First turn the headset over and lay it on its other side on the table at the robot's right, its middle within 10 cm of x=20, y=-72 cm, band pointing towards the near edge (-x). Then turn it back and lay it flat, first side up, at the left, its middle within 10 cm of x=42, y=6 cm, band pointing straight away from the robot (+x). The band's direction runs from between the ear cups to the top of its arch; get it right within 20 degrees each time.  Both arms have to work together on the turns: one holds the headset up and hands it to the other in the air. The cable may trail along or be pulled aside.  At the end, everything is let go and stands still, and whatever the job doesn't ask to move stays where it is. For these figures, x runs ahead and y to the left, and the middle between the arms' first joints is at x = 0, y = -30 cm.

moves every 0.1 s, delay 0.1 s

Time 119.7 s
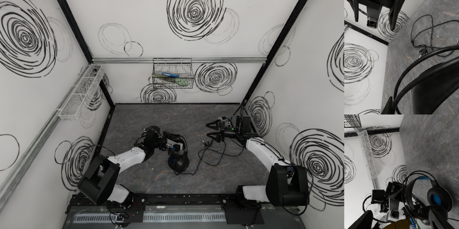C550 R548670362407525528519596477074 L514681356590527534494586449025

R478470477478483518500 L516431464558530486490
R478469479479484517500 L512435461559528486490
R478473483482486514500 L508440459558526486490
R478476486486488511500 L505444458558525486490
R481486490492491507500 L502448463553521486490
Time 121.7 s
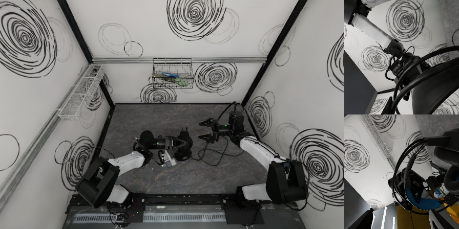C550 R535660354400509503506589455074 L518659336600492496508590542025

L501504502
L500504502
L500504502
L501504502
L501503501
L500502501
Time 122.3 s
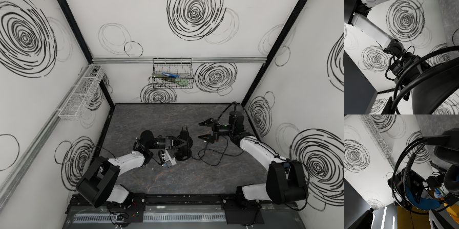C550 R535660354400509503506589455074 L518660336600493496508590542025

hold
hold
R490500500501500500500
R480500501502500500500
R472500502503500500500
R471500507504503500500
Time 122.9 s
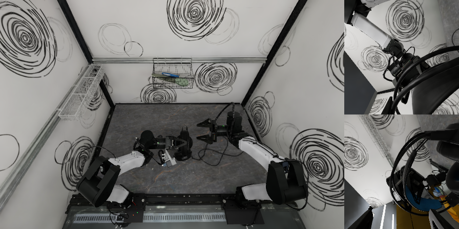C550 R530660352400508499508589456074 L518660336600493496508590542025

R482499510504505500500
R484498511503506500500
R485498511502506500500
R484499511502505500500
R488499509502504500500
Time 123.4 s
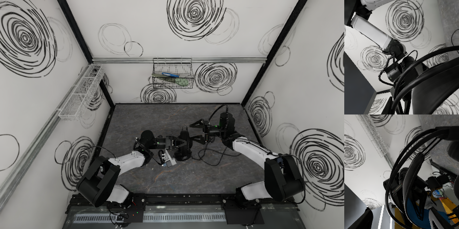C550 R522661352400509498509590457074 L518660336600493496508591541025

R491497510502505500500
R492495510503505501500
R490494509503505501500
R490495510503504501500
R491495510503505500500
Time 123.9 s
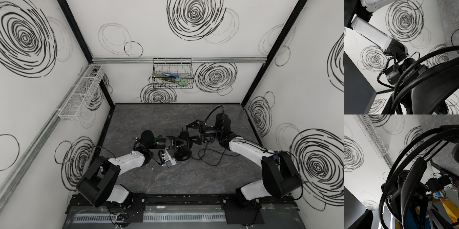C550 R518663352400509499508590456074 L518660336600493496508591541025

R491494510503505500500
R493492510503504501500
R496491510503504501500
R498490511504504501500
R499489510504504501500
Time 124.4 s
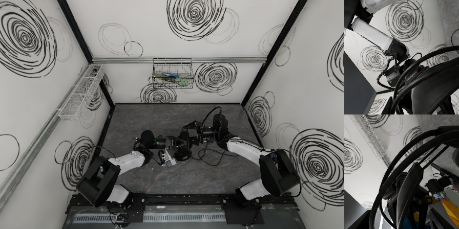C550 R516664352400510499509589455074 L518660336600493496508591541025

R499488509505504501500
R499488509505504501500
R499489508504503501500
R500492505503502501500
R500495502
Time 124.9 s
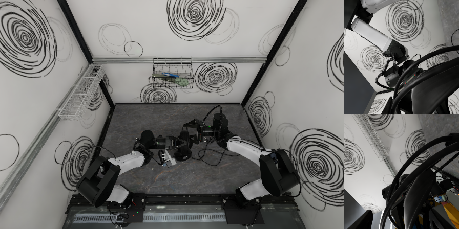C550 R515662354400509502507590458074 L518660336600493496508591541025

hold
hold
hold
hold
R500499499500500500460
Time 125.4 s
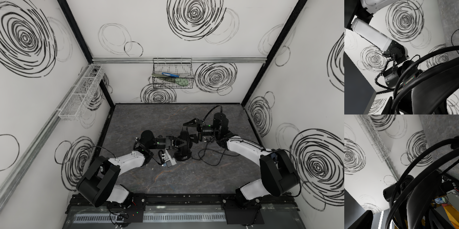C550 R515662355400509503507591458074 L518660336600493496508591541025

R500499499500500500460
R500499500500500500460
R500499500500500500465
R500500499500500500469
R500500499500500500470
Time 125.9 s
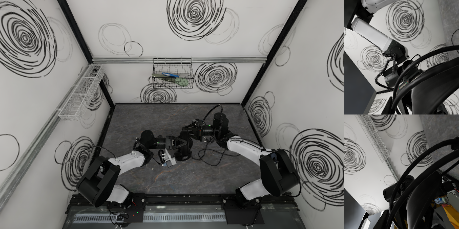C550 R515661355400509503507591459030 L518660336600493496508591541025

R500500499500500500471
L500501499500500500532
L500501499500500500532
L500501499500500500526
L500504500
L500506500498500502500
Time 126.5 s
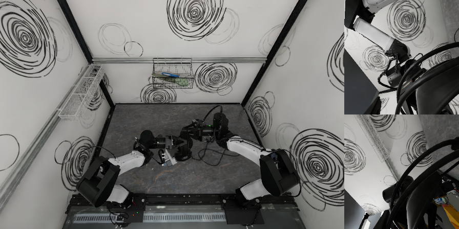C550 R515662355400509504507590458030 L518658336600492496509590543056

L500506500497500502500
R509503498505499498490 L490506494497503502518
R518507497509498496490 L481507489497507502518
R529512499517499491490 L466508488497507502510
R539513502523501488490 L456512490496506503500
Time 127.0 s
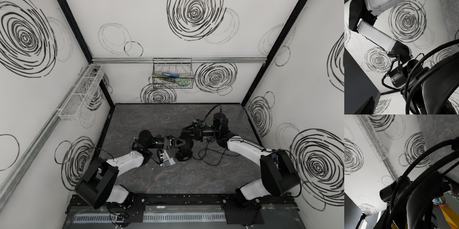C550 R518664354401512503510592463030 L514659335599492493510590543073

R548516505528502483490 L455508493498504502500
R551518506531501479490 L459505495499502501500
R553518504532499475490 L470508499497500500500
R554520501532498471490 L478511503495498500500
R558524496531496467490 L489510502495498500500
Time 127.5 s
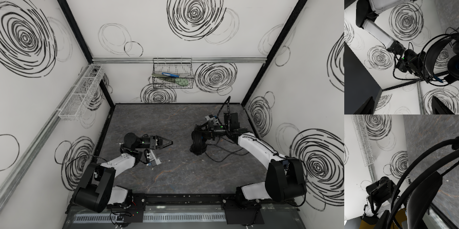C550 R538670360407533517533594495030 L499659336600492495509588546073

R562527492530494464490 L494510502494499501500
R565528488528491461490 L498511500493500501500
R567528485526488458490 L498511501493500501500
R566528481523485457490 L498511502493499501500
R566527478521483456490 L498512502492499501500
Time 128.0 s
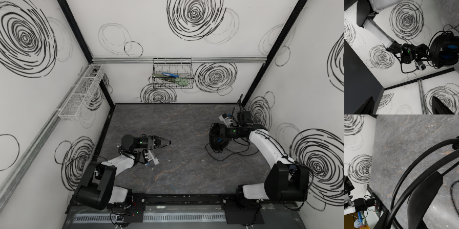C550 R563680359429564529571567524030 L497658336600492495510588547073

R565527474518480456490 L499511502493499501500
R564528471515478456490 L499508502495499501500
R562532465511476456490 L500503502
R561537459507474456490 L500501502
R559539454503471457490
